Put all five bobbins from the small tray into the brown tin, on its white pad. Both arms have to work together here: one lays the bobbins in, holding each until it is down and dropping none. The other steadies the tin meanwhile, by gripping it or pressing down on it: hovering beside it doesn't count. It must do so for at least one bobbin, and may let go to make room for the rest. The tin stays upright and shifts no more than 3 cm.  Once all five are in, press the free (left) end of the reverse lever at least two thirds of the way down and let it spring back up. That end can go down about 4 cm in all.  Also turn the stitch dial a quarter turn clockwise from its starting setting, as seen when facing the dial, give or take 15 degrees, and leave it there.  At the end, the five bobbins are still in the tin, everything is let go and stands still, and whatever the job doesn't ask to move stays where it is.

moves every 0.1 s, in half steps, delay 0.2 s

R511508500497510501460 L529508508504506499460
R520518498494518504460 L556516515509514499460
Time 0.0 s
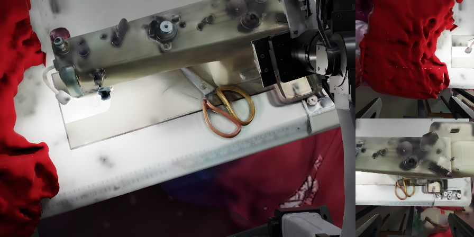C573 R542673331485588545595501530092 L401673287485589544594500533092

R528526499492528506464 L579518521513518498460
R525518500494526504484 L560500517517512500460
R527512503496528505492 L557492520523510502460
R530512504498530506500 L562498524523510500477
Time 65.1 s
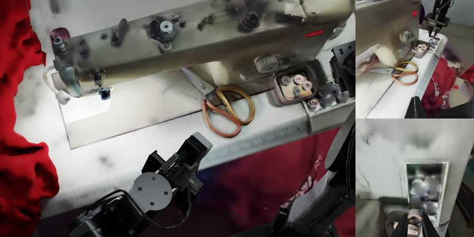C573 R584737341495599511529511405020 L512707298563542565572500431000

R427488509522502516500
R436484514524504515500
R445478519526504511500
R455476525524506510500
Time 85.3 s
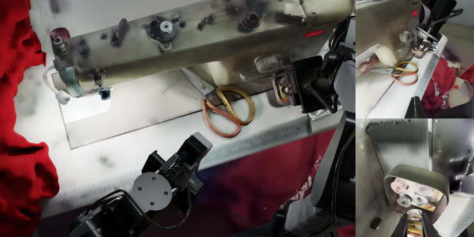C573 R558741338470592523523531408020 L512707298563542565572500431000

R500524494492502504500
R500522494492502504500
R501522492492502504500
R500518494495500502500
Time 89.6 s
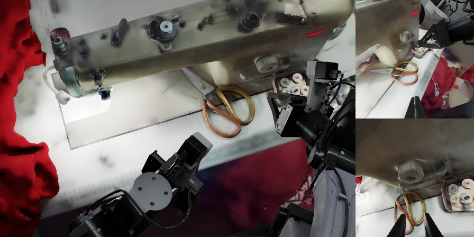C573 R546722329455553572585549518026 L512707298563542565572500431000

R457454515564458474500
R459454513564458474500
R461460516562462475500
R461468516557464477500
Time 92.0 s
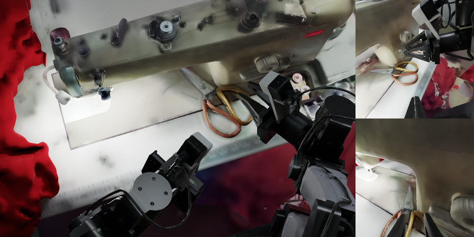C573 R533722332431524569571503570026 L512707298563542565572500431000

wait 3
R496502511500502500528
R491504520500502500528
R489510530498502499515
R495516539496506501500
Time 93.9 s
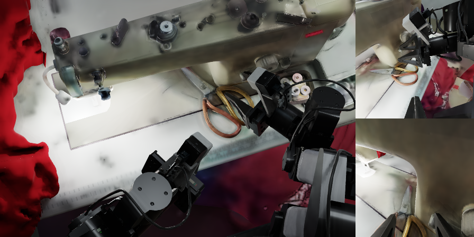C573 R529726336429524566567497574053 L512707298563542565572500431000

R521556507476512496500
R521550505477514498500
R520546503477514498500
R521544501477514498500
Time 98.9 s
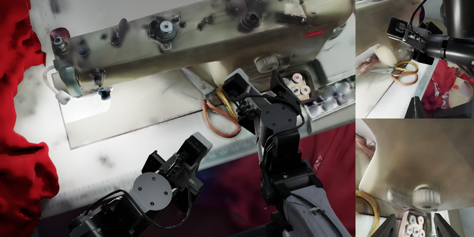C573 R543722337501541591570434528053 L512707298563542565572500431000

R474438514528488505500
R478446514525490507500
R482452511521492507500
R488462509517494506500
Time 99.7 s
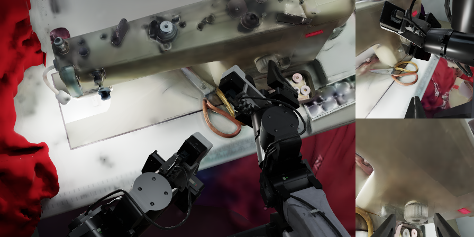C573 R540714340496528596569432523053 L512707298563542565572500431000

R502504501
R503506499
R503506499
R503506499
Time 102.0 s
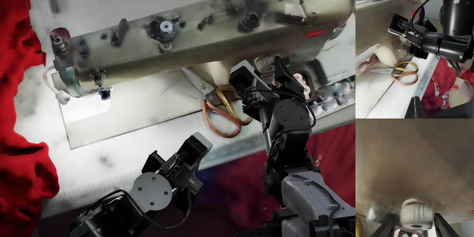C573 R544721345495529596571433523053 L512707298563542565572500431000

hold
hold
hold
R504500501501500498480
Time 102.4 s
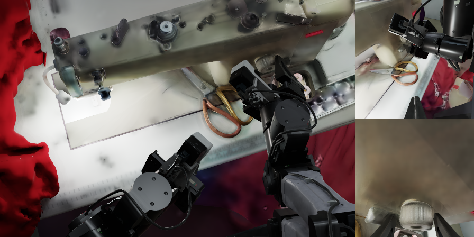C573 R544721345495528596570433523053 L512707298563542565572500431000

R502500501501500498480
R502500501500500500489
R498500499500500500492
R498502499500500500492
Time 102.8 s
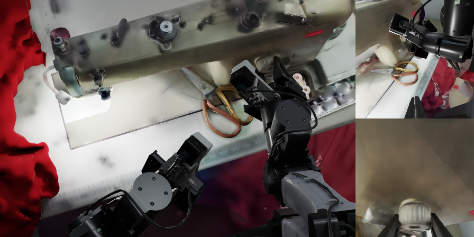C573 R545721345495527596570432523042 L512707298563542565572500431000

R500500500500500500492
hold
hold
R500500500495500515490
R500500500489500530490
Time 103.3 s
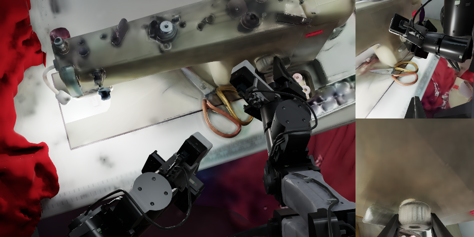C573 R545721345495527596570432523042 L512707298563542565572500431000

R498500499484500545490
R498502499482500553490
R498502499480500557490
R498502499480502559490
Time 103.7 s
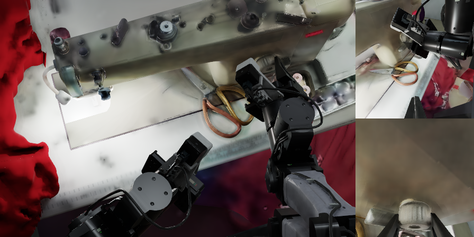C573 R545721345491529595577442525042 L512707298563542565572500431000

R498500499477502560490
R498500499477502560490
R498500499476502562490
R498500499476502562490
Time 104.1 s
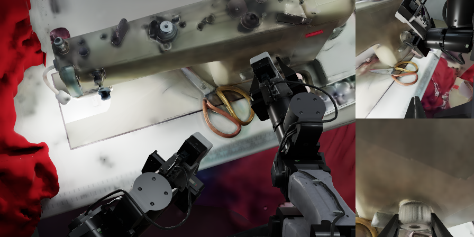C573 R545721345483533593589465529042 L512707298563542565572500431000

R498500499476502562490
R498500499476502562490
R498500499476502562490
R498500499476502562490
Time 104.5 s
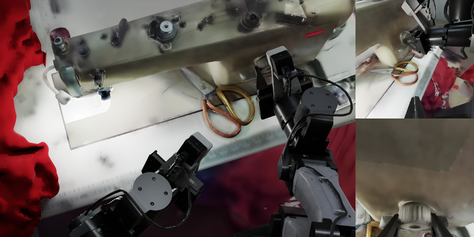C573 R545721345473535590595496530042 L512707298563542565572500431000

R500498500476502562490
R500498500476502562490
R500498500476502564490
R500498500476502564490
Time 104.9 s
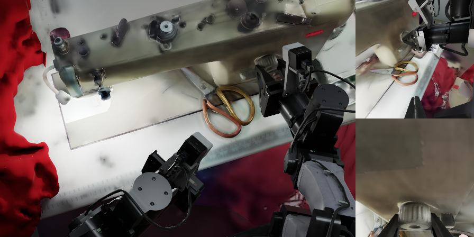C573 R545721345464533587593523530042 L512707298563542565572500431000

R500498500476502562490
R500498500476502562490
R500498500476502562490
R499498502476502562490
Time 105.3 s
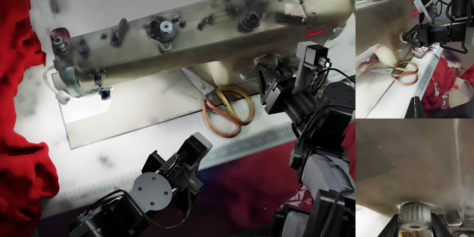C573 R544721345456530585584547527042 L512707298563542565572500431000

R499498502480502546490
R499496502485502531490
R499498502489504519490
R499498502490504516490
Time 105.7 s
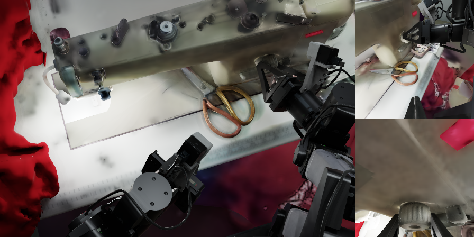C573 R544721345450526583571566523042 L512707298563542565572500431000

R499498502490504516490
R499498502490504516514
R499498502491504514513
R501498503493502508509
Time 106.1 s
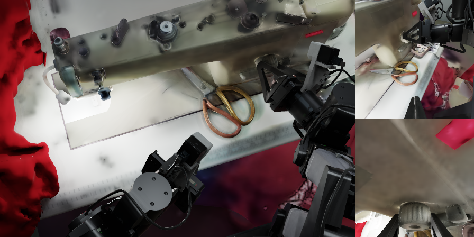C573 R544721345449525583569569522043 L512707298563542565572500431000

hold
hold
hold
R510492491
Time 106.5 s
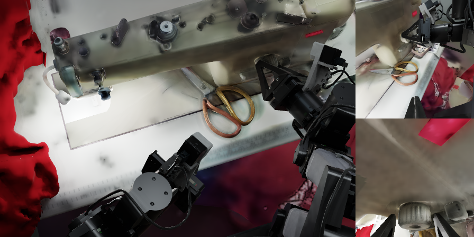C573 R544721345449525582565574517054 L512707298563542565572500431000

R520486479
R527478471504498495500
R526474469504496495500
R523466464501492496500
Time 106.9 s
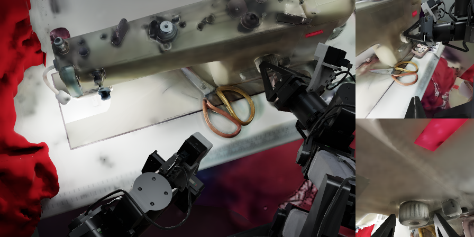C573 R548719343451526584565574515054 L512707298563542565572500431000

R525456460501492496500
R523448457501490496500
R518452453498490499500
R504476465496488501500
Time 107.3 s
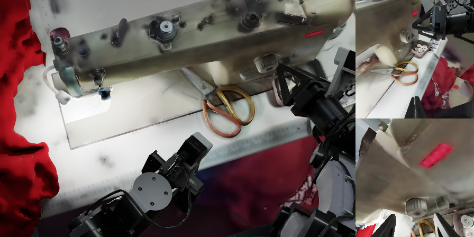C573 R554712339453524585567573516054 L512707298563542565572500431000

R490496473495488502500
R483510483497488503500
R489506490499492502500
R494500494503494499500
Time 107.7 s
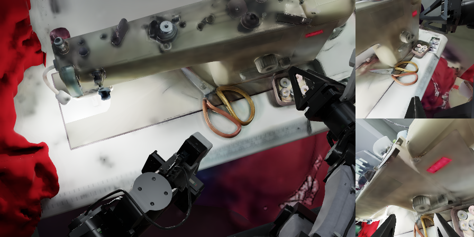C573 R556707335452525584566573516054 L512707298563542565572500431000

R496500494503496497500
R497500497
hold
hold
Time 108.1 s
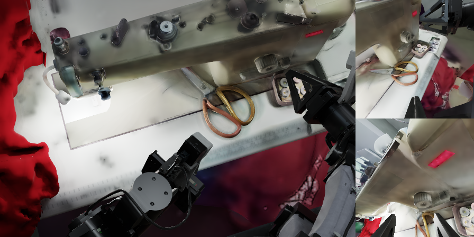C573 R555708334450526583566574517054 L512707298563542565572500431000

hold
hold
hold
hold
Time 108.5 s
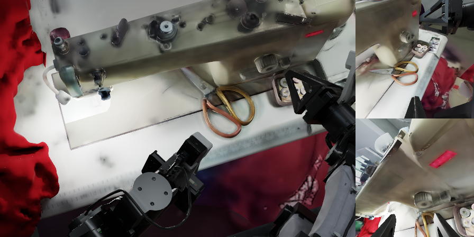C573 R555708334449525582566573518054 L512707298563542565572500431000

hold
hold
hold
hold
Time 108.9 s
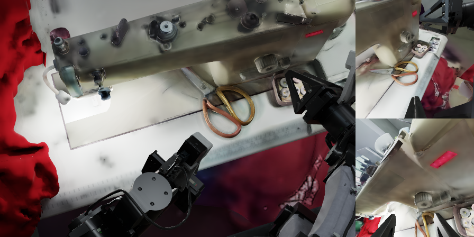C573 R555707334449525582566573519054 L512707298563542565572500431000

hold
hold
hold
hold
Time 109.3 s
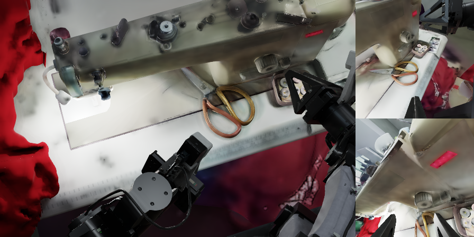C573 R555707334449525582566573519054 L512707298563542565572500431000

done
